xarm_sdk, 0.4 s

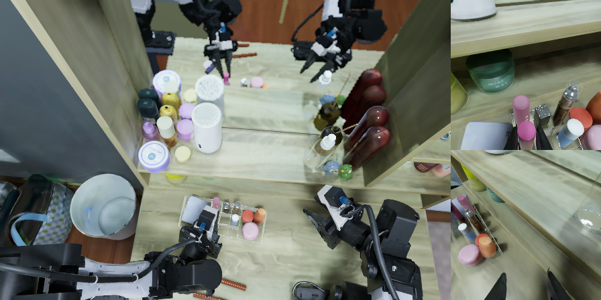R 210 -225 152, 59 63 -51, 73 -68 0, 37. L 185 11 92, 90 -29 -33, -32 -95 -2, 15. Camera 16 -23 896, 40 2 -92, 8 -100 1
right.set_servo_cartesian([209.7, -224.7, 151.5, -179.9, -59.5, 46.8])
right.set_gripper_position(339)
left.set_servo_cartesian([184.7, 10.9, 92.2, -177.3, -70.4, -20.9])
left.set_gripper_position(142)

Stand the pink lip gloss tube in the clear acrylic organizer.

right.set_servo_cartesian([209.7, -224.8, 151.5, -180.0, -59.5, 46.9])
right.set_gripper_position(341)
left.set_servo_cartesian([186.0, 10.5, 83.3, -178.1, -70.3, -19.0])
left.set_gripper_position(0)
